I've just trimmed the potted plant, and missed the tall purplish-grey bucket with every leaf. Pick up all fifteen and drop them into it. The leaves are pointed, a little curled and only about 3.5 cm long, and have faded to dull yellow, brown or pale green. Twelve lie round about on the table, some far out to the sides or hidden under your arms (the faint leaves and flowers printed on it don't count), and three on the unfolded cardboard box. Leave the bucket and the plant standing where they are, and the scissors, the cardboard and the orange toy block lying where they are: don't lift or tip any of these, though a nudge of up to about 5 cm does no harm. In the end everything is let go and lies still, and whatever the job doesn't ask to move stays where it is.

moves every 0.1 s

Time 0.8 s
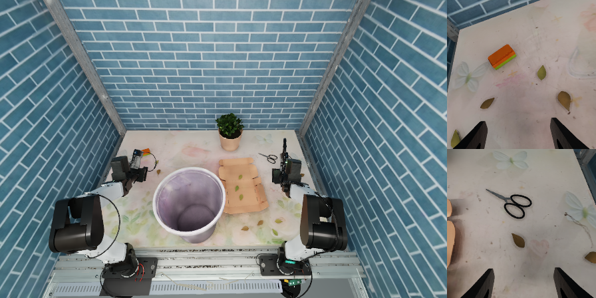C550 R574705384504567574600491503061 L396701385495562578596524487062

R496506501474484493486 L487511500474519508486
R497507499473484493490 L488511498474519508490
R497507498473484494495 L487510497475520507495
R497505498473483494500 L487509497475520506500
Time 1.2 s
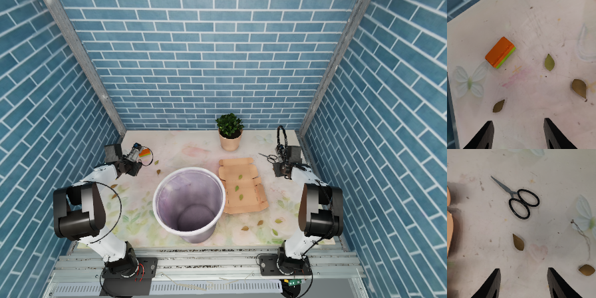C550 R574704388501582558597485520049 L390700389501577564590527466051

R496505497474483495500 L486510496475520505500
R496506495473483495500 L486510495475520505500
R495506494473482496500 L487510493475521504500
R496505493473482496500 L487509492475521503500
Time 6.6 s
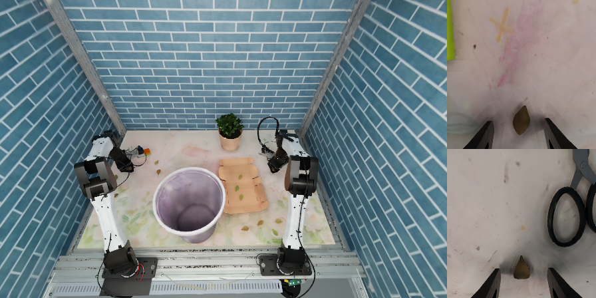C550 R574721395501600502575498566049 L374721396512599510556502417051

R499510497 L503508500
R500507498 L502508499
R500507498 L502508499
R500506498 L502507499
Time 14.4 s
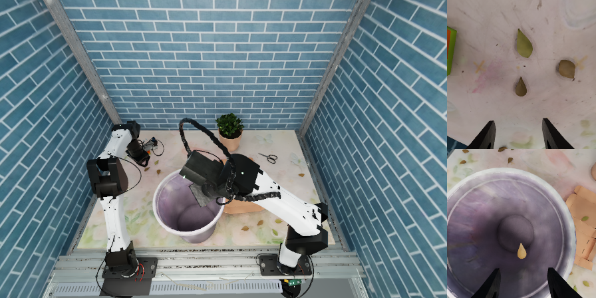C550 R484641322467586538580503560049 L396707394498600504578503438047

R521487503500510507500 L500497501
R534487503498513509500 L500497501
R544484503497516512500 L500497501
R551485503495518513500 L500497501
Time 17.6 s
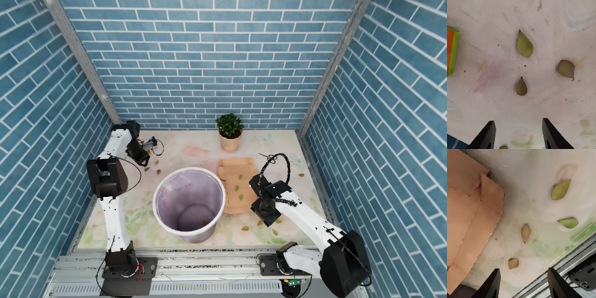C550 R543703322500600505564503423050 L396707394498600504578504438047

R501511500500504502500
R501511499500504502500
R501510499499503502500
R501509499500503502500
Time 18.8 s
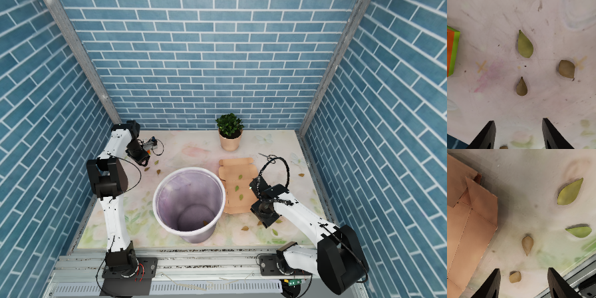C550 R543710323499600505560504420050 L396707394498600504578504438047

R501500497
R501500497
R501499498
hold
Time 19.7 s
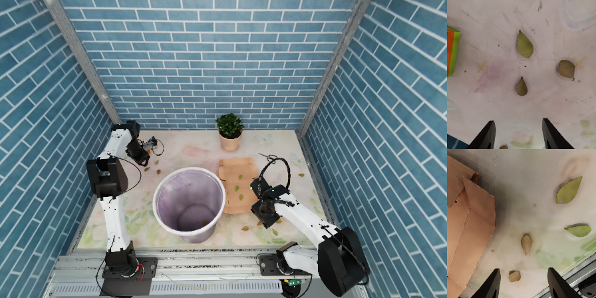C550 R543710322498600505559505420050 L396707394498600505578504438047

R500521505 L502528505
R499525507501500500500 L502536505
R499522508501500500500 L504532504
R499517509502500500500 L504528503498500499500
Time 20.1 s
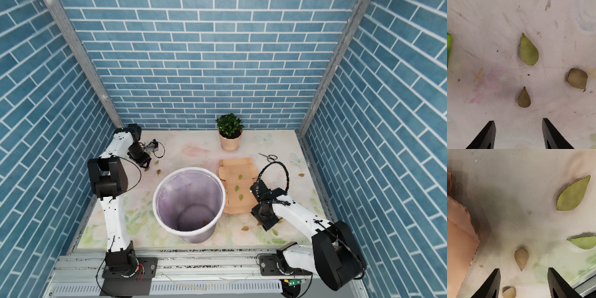C550 R544717322500600502558502419050 L395712395498600506578506438047

R500513506501500500500 L504527499496500498500
R501512502499499499500 L503528495494500498500
R500508502 L504528493494500498500
R499505502 L504526493494500498500
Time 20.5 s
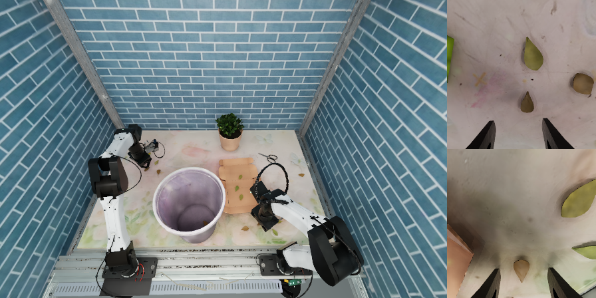C550 R545720322500600502558501418050 L395714396498600507579506438047

R499503503 L504524493494500498500
R500503502 L504522494494500498500
R500503502 L503522494494500498500
R500503502 L503522494494500498500
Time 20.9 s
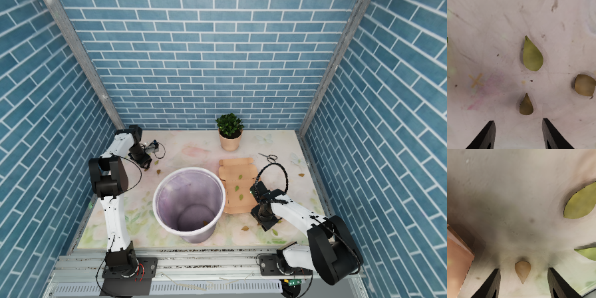C550 R545720322500600502558501419050 L395716396498600506579505439047

R500502501 L503519494495501498500
L503511496497501499500
R500499501500499500460 L502503498499501499460
R500499500500500500460 L502499499500500499460
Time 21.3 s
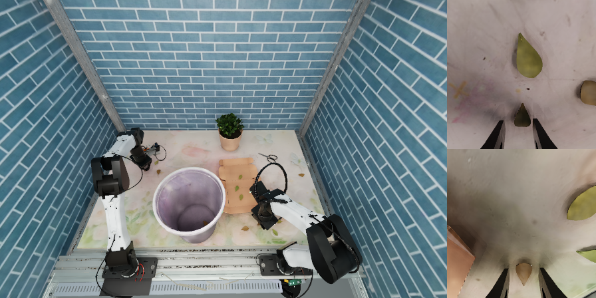C550 R545721322500600502559501419023 L396719395499600503579502438017

R500493500500500500469 L501493499500500500472
R500487500500500500485 L501487499500500500493
R500481500500500500491 L500480499
R499474501501500500492 L500472500
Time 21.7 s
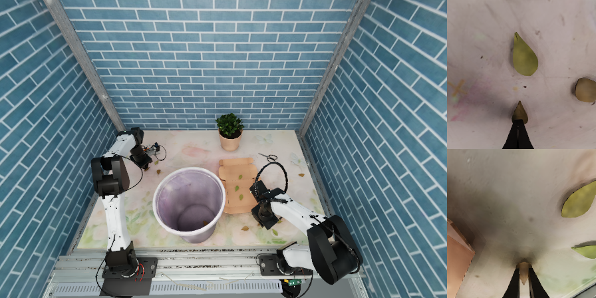C550 R545719322500600501559500419009 L396718394500600502579501438000

R499477503502500500492 L500475501
R500484501 L500482499
R501491499 L500489497
R500493500 L500490498
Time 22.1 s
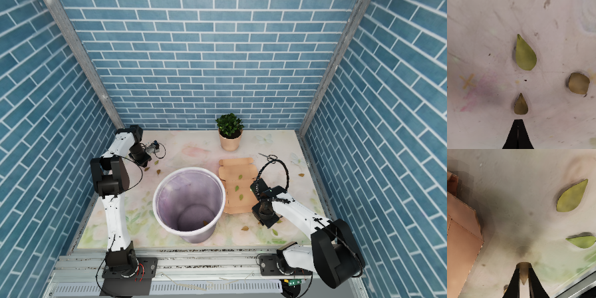C550 R545716322500600501559500419009 L396715395500600502579501438000

R499493502 L500490499
R499493503 L500490500
R500495503 L499490501
R500497502 L499490502
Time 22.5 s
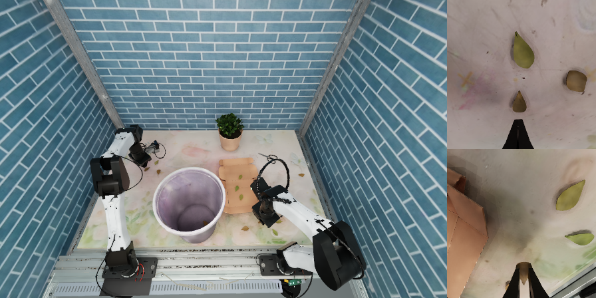C550 R545714322500600502559502419009 L396714394500600501579501438000

L499492501
L499494500
L500495500
L499495500
L499495500
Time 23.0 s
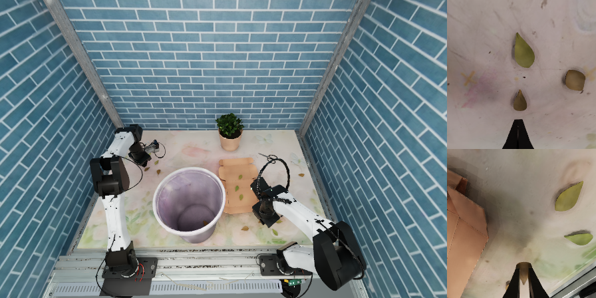C550 R545714323500600502559502419009 L396713394500600502579501438000

L500496500
L500498500
hold
L500503499
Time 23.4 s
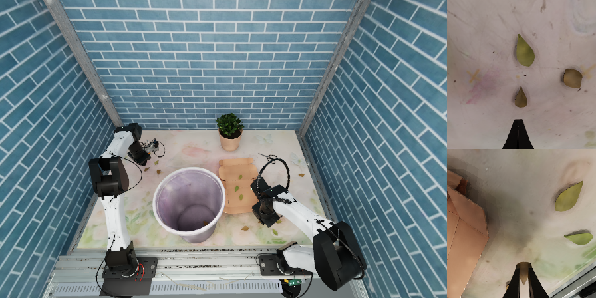C550 R545714323500600502559502419009 L396712395500600503579502438000

L500503499
L500503499
L500503499
L500503500
L499502500
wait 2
R499491500500498501492 L501503501499501500540
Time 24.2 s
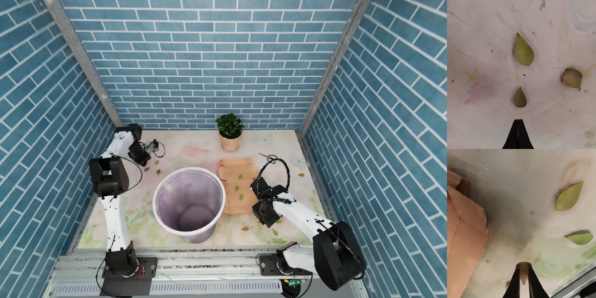C550 R545714323500600502559502419009 L396712394500600503579502438007

R497482500501497501492 L502504501497501500540
R493469501504491502492 L501504501497501500534
R489461500505486502492 L501504501498501500510
R492467497504486501492 L500509499497500500505
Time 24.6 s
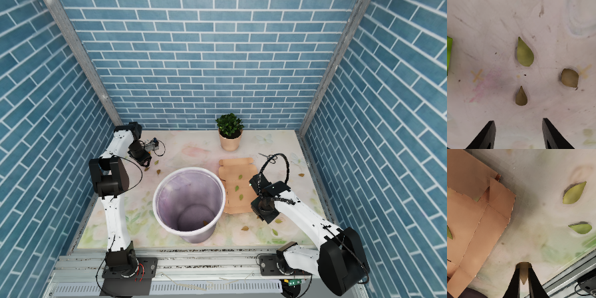C550 R542706325498600507563507423009 L397710395500600504578503438047

R492468496504484501492 L500511498496500500500
R492468496504481500492 L500512498496500500500
R493473497504484500492 L500511498497500500500
R490469499506482501492 L500507499
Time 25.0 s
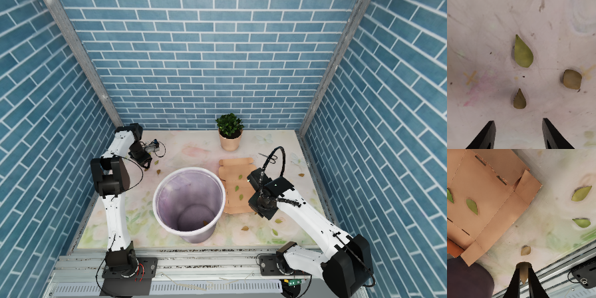C550 R538694326494599513575513435009 L397713395500600501578501438047

R490468498506481501492 L500502500
R491472498505483501492
R490468500507482502492
R489467499507481501492
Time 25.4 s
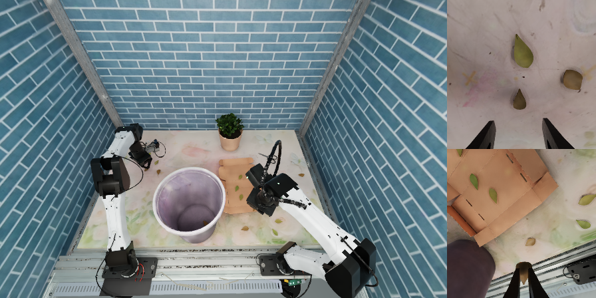C550 R534684326490598518584518449008 L397713395500600501578501438047

R489471499506483501492
R488468500507482502492
R487467500506481501492
R488471501506483501492
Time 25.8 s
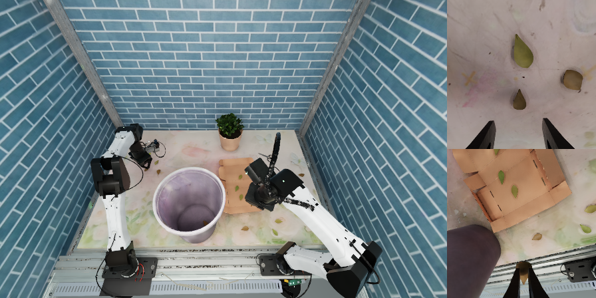C550 R529673327484596524591524466008 L397713395500600501578501438047

R485469501506482501492
R485470500506481501492
R485472501505482501492
R483469501506481502492
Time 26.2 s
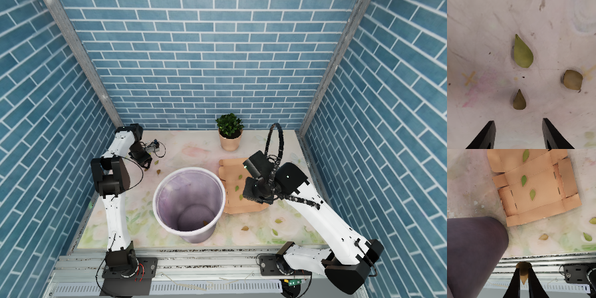C550 R525662328479594528595527482008 L397713395500600501578501438047

R481468500506480501492
R481471499506482502492
R479470500507481502492
R477471499507480501492
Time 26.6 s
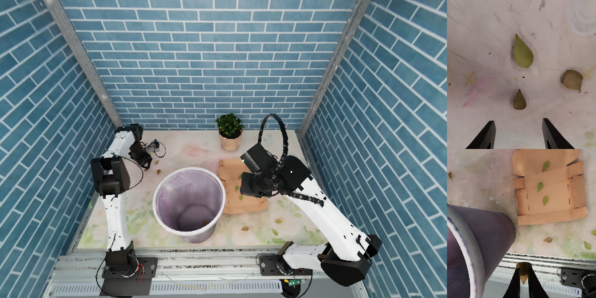C550 R520652329473591531596529500008 L397713395500600501578501438047

R477474500506482501492
R472476500506481501492
R468478500507480500492
R474484500505484500492
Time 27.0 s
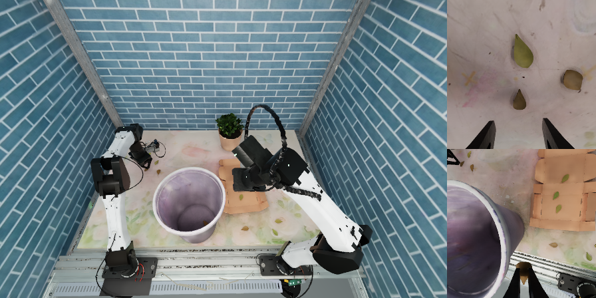C550 R511644329467589531594528519008 L397713395500600501578501438047

R471490500505485500492
R469493500505485499492
R459495499506484499492
R455497501506485498492
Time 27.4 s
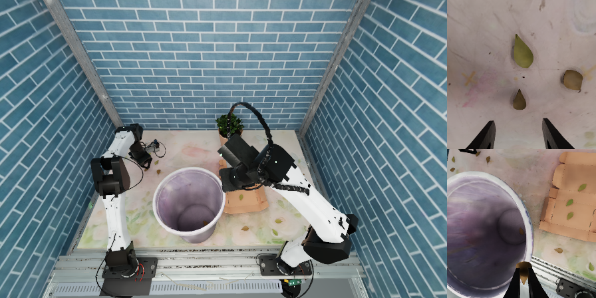C550 R501642328464589529590526534008 L397713395500600501578501438047

R456502501506487497492
R456503503506489497492
R464504502506491498492
R469504503505493498492
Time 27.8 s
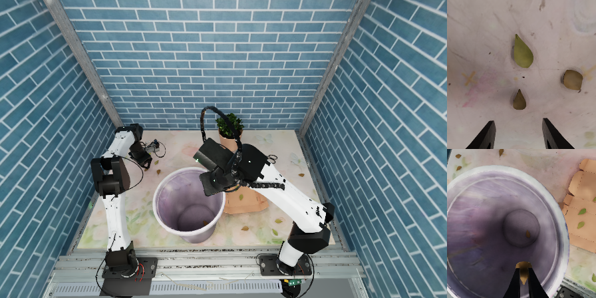C550 R488644327466590527587520545008 L397713395500600501578501438047

R482501505504496500540
R490497507504498502540
R502497513502502503529
R508496519501504503500
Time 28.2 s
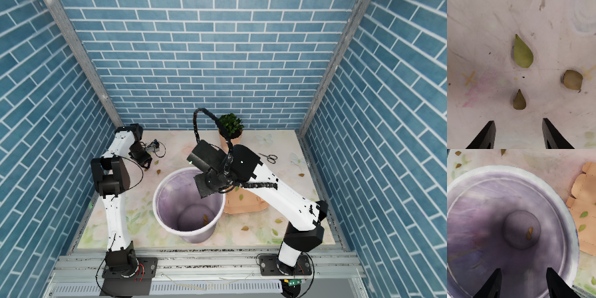C550 R486645327467590528587518546048 L397713395500600501578501438047

R516497526499508504500
R523497532498510505500
R526498532497511505500
R527499530496510506500
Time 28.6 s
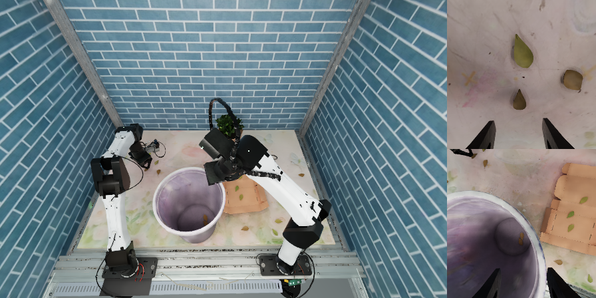C550 R494646338470591530592519533048 L397713395500600501578501438047

R526502527495510506500
R526505526495509505500
R523511524494510504500
R521516524494510503500
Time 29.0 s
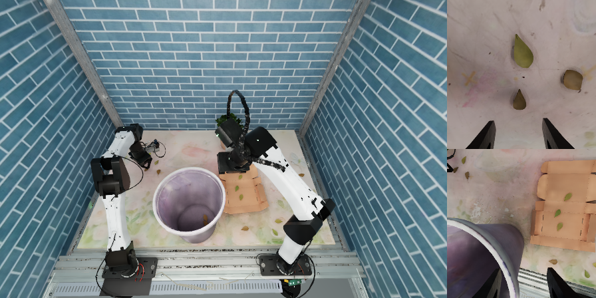C550 R504649348474592529596521517048 L397713395500600501578501438047

R517523522493510502500
R514528523493510502500
R510533522493511501500
R507537522493511501500
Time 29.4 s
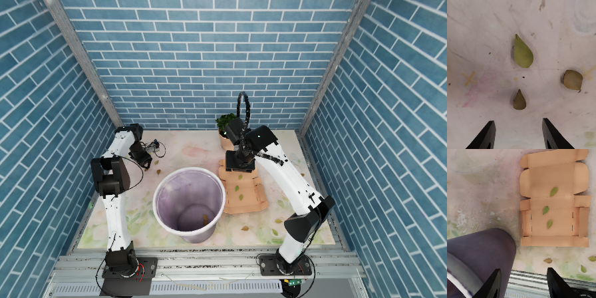C550 R511657353481595524598519504048 L397713395500600501578501438047

R505541521493511500500
R504543520493511500500
R503544519493511500500
R503544518494511500500
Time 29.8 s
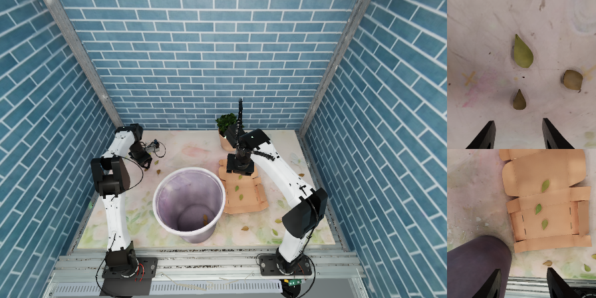C550 R514670356487598517599515492048 L397713395500600501578501438047

R503545517494511499500
R504545517494511499500
R505546517494512498500
R507547516494512498500
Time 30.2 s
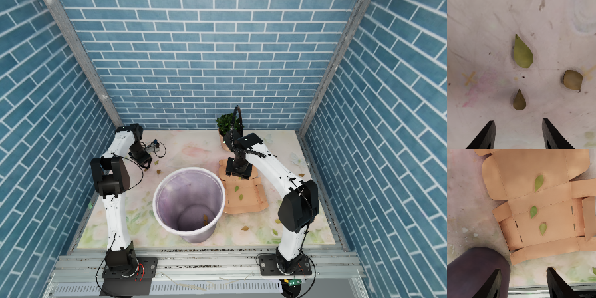C550 R515683360492599510598510481048 L397713395500600501578501438047

R508547515494512497500
R509547515494512497500
R508544514494511497500
R509541512495510497500
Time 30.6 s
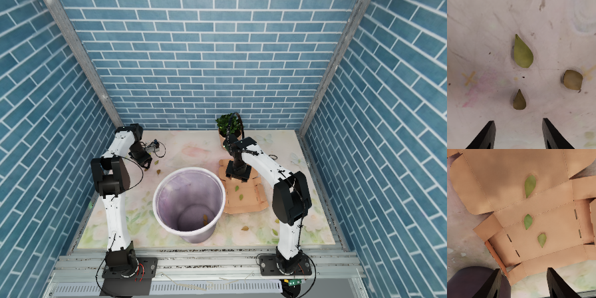C550 R517696363497600504596504471048 L397713395500600501578501438047

R507529508497507498500
R507526505497506499500
R506524505497505499500
R507522503497505499500
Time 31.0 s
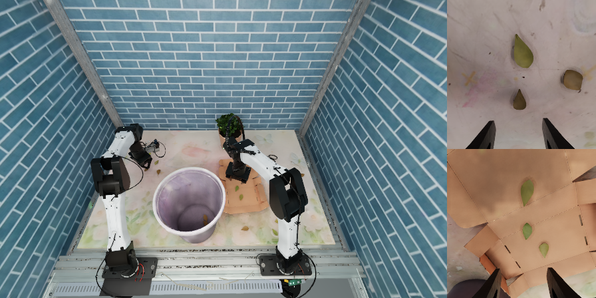C550 R518702365498600502594502467048 L397713395500600501578501438047

R507524502497504499500
R507522501497504499500
R506520501497503499500
R506520501497503499500
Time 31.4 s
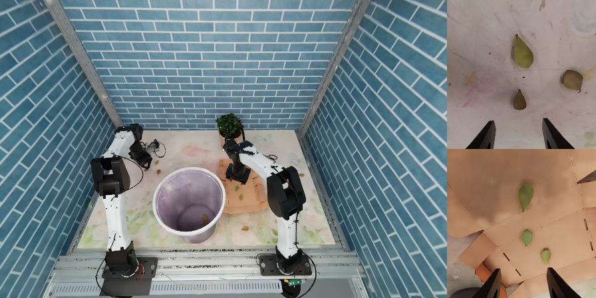C550 R518706366499600501594501465048 L397713395500600501578501438047

R507519499497503499500
R507518499498502499500
R507518499498502499500
R507519499498502499500
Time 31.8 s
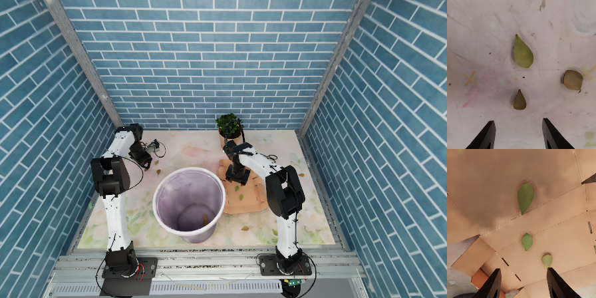C550 R518708366499600501593501464048 L397713395500600501578501438047

R506517499498502499500
R506514499498502499500
R506511499498502499500
R507510498498502499500
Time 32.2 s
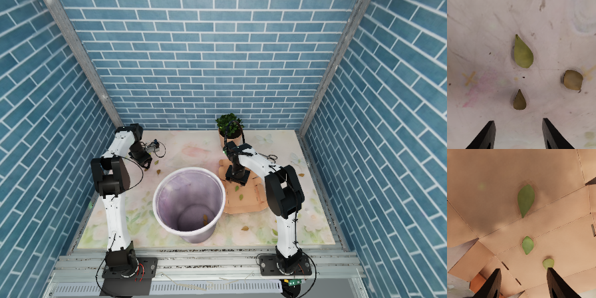C550 R518710366499600501593501464048 L397713395500600501578501438047

R507510497497502499500
R507510497497502499500
R506509498
R503506498
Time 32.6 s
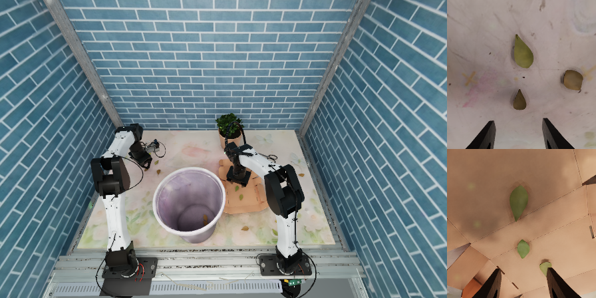C550 R519711366500600500593500463048 L397713395500600501578501438047

R501502499
hold
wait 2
R498511502501499501500 L500511503
R496522505502499502500 L500522505502500500500
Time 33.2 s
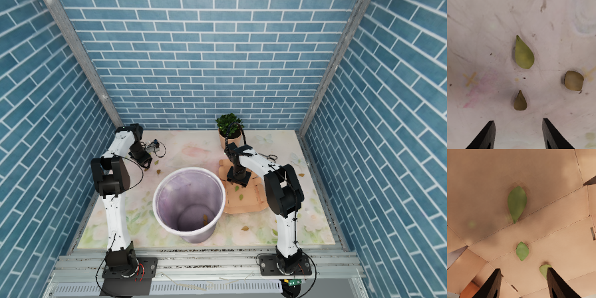C550 R520713366500600499593499462048 L397713395500600501578501438047

R496524504 L500525503
R496521505 L501526499
R497514504501499501500 L501519497499500500500
R498511502 L501515496498500500500
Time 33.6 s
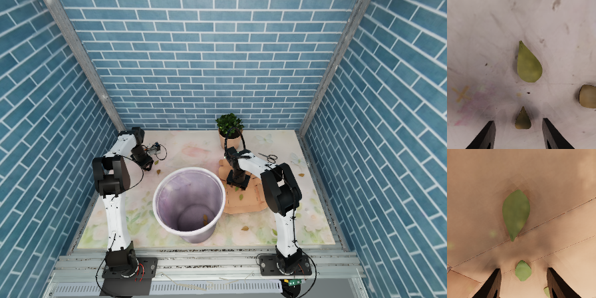C550 R520720366501600499593499462048 L397719396499600503578502438047

R499507500 L501511495
R499506500 L502510494497500500500
R499504499 L502508493
R499504500 L502507494
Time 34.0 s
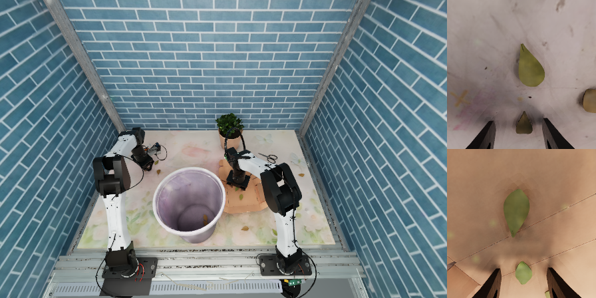C550 R520721366500600500593500462048 L397720396499600503578502438047

R499504500 L501507493
R499504500 L501507493
R499504500 L501506494
R499504499 L501505495
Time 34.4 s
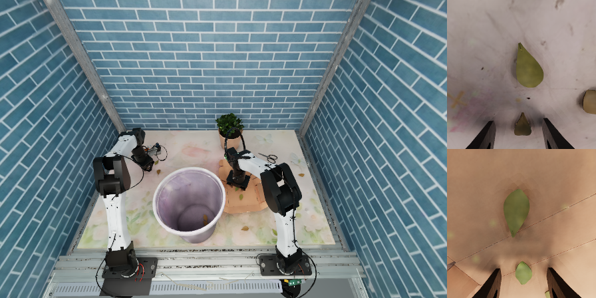C550 R520721366500600500593500462048 L397721396500600502578502438047

R499503499499499501460 L501504495498500500460
R499502499499499501460 L501503495498500500460
R500494499499499500471 L499497497499500500471
R501487497498499500485 L498491498499500500485
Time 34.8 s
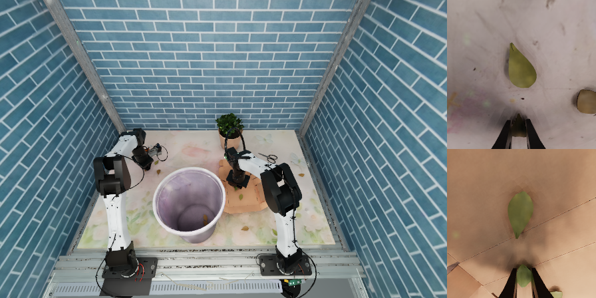C550 R519721366499600501593501462014 L398721395500600501578500438014

R501480497498499499486 L498484498499500500486
R501473498499499500487 L498477499500500500487
R500474500500499500487 L497478500500500500487
R499478501 L498484499
